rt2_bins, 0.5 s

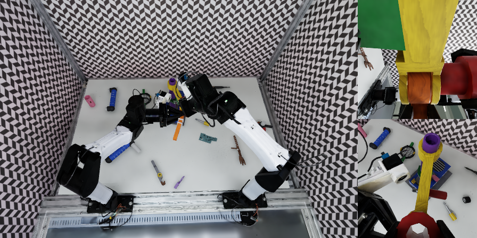R 334 -32 327, 59 35 -73, 53 -85 1, 42. L 302 -16 280, 0 -100 -2, 0 -2 100, 16. Camera -92 19 943, 49 -3 -87, -3 -100 2

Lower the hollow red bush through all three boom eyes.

0 128 128 122 133 122 128 255 129 128 128 128 129 133 255
